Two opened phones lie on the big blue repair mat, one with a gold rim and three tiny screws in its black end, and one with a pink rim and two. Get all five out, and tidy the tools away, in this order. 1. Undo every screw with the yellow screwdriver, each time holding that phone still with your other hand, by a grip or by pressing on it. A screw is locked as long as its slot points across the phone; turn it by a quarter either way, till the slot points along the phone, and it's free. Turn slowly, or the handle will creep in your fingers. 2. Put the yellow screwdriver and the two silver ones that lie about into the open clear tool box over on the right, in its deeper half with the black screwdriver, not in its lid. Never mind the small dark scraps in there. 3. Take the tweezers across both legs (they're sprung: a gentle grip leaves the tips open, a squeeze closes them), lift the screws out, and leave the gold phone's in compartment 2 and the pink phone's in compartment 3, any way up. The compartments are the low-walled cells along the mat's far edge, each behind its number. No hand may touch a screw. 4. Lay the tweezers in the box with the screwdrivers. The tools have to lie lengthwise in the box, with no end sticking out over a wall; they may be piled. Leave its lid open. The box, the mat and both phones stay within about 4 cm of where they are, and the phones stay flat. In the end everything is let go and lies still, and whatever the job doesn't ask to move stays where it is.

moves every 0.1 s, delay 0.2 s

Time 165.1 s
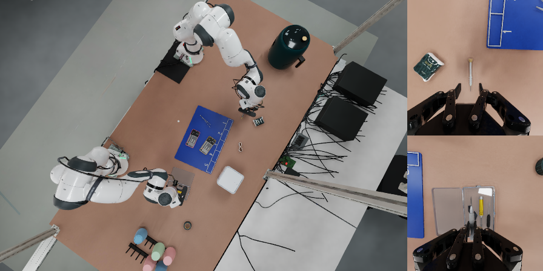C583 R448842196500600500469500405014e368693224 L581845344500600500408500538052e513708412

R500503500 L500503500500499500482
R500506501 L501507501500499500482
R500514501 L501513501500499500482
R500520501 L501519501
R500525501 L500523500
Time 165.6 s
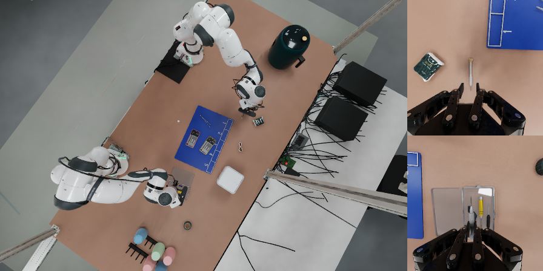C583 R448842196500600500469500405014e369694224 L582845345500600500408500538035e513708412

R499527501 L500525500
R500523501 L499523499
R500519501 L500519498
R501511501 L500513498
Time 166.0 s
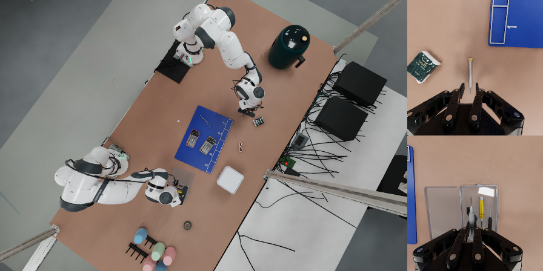C583 R448849196500600500469500405014e373696221 L582851345500600501408500538034e514711410

R501506501 L500508497
R501502501 L500505497
L500504497
L500504497
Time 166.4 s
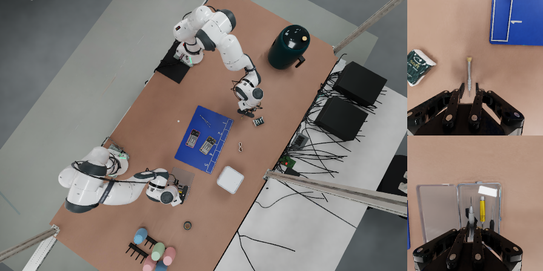C583 R448854196500600500469500405014e377698220 L582855345501600501408500538034e515712409

L500504497
L500504497
L500504497
L500503497
L500503498
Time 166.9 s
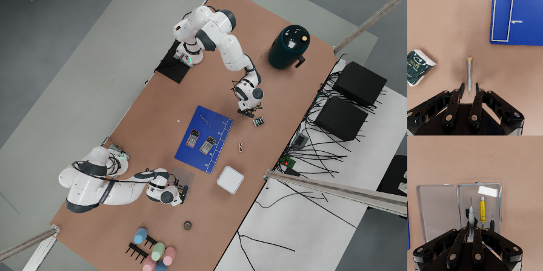C583 R448854196500600500469500405014e377698220 L582855345500600501408500538034e515713409

hold
hold
hold
hold
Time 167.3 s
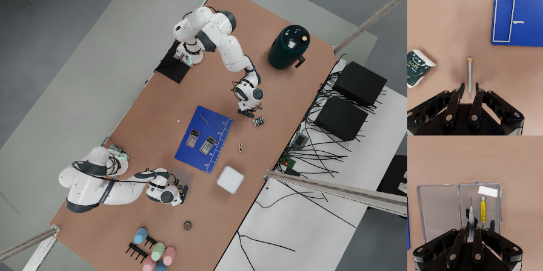C583 R448854196500600500469500405014e377698220 L582856345500600501407500538034e516713408

hold
R499500500500500500514 L499499500500500500466
R499500500500500500512 L500499500500500500466
R499500500500500500512 L500499500500500500466
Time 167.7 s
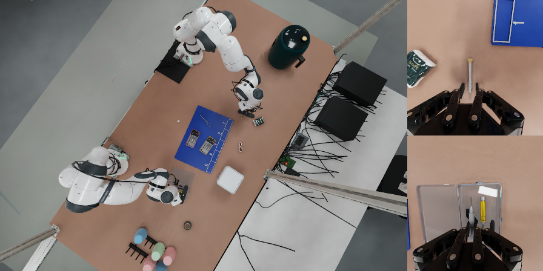C583 R448854196500600500469500405014e377698220 L582856345500600500407500538034e516713408

R499500500500500500505 L499500501500500500482
L499500501500500500491
L499500501500500500491
L499500501500500500491
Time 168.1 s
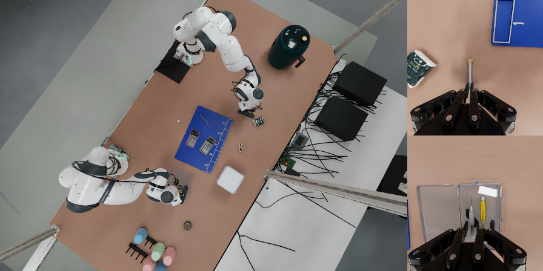C583 R448854196500600500469500405026e377698220 L582856344500600500407500538009e516713408

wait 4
R499497500 L499498501
R499495500 L499495501
R499489500 L499490501
R499484500 L499484501
R499474501 L499475501
R498466501 L499466502499500500491
R496461502 L496449502498497501491
R496459503502500500500 L493436504498495503491
R497448507506502498510 L473431494495484507491
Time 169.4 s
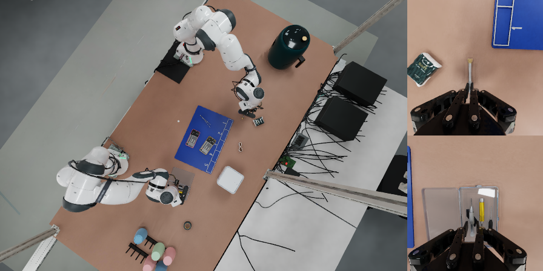C583 R449849195501600499469499405026e374696221 L583851343501600498407502538009e515711410

R499440511510503496510 L455432483491475511491
R512437529515504493510 L435446471489468514491
R525437545518504491500 L422461464489466516491
R538445560519504490500 L416472460491466517491
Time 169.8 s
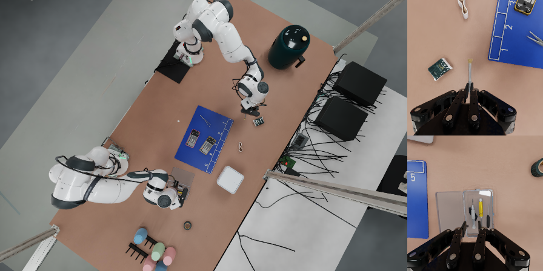C583 R450836196503600503466504406035e365692226 L579833337496599489403498523009e510704416

R547454570520503490500 L417478459492466518491
R552461574521503491500 L422478458492466519491
R554465575521503491500 L425477458492466520491
R555465574522503491500 L427475458493467522491
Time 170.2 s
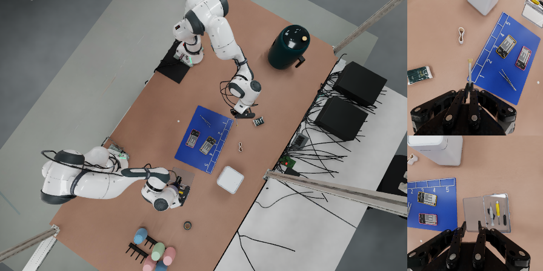C583 R460820211514597519461523411036e358690231 L555825322484595474402481490009e503699420

R557466573522502491500 L427474458494467523491
R558467573522502491500 L427474457495469524491
R560469573523502491500 L427474457496469525491
R562470574523502491500 L432476461497473524491
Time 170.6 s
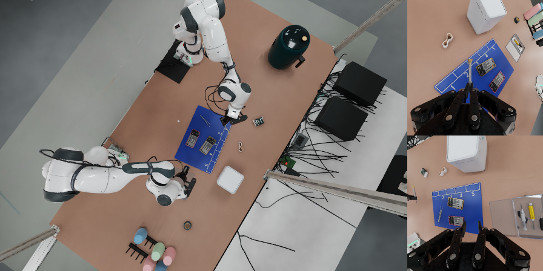C583 R475810232524591535459542419036e359690233 L533819306474587458418457462009e499698420

R562470574523502491500 L439477463497476523491
R559476569521501492500 L451479469498480520491
R556482565518501493500 L460481472499483517491
R548492555513500495500 L472485478500488513491
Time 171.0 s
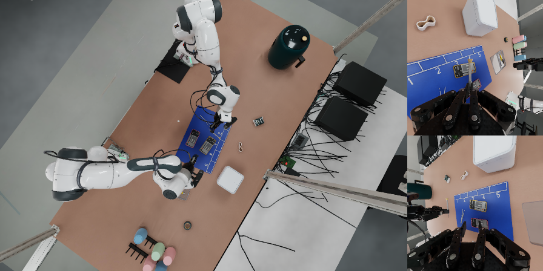C583 R490801253533580550460560431036e364691233 L512814293466577446444437446009e495698418

R543499547508500496500 L479488482500491511491
R535502536506500497500 L487492487500494507491
R530501529505501497500 L493495491500496504491
R523498519505501498500 L496497493501497503491
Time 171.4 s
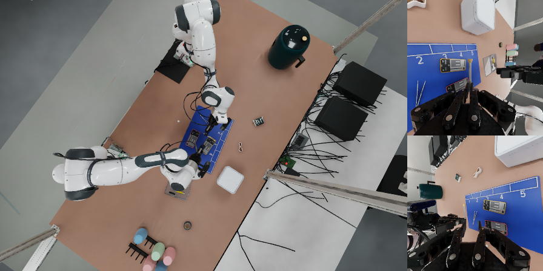C583 R500799268535574557462567436036e372694233 L503810288463572441459430441009e493698418

R518496513505502498500 L496498493
R514494509505502498500 L496498493
R513494507504502498500 L496498493
R512494508504502498500 L496498493
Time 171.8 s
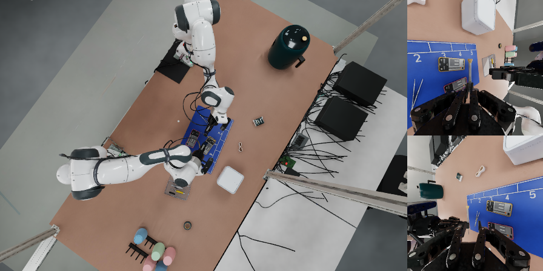C583 R503801272535574558463568437036e376696233 L503810288463571440462430440009e493698418

R512494508504501498500 L496498494
R511494508504501498500 L497498494
R511494508504501498500 L498499496
R511494508504501498500 L499500498
